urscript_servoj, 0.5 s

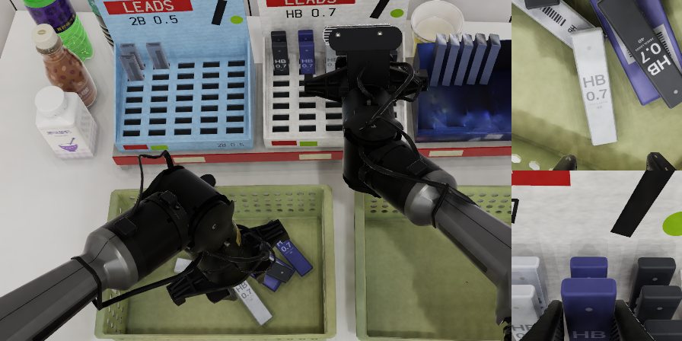R joints 40 123 -99 -73 35 87, 526 -12 155, 89 5 -46, 7 -100 1, 19. L joints -39 90 -63 -4 63 -69, 236 118 94, 0 -11 -99, 57 -82 9, 30. Camera -3 -3 879, 44 14 -89, 10 -99 -10
servoj([0.6961, 2.1481, -1.7320, -1.2798, 0.6130, 1.5113]) # right
rq_move(205) # right
servoj([-0.6851, 1.5636, -1.1072, -0.0633, 1.0987, -1.2113]) # left
rq_move(178) # left

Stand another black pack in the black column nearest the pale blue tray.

servoj([0.6950, 2.1481, -1.7320, -1.2702, 0.6086, 1.5113]) # right
rq_move(234) # right
servoj([-0.6518, 1.6551, -1.1572, -0.1304, 1.1359, -1.2484]) # left
rq_move(177) # left
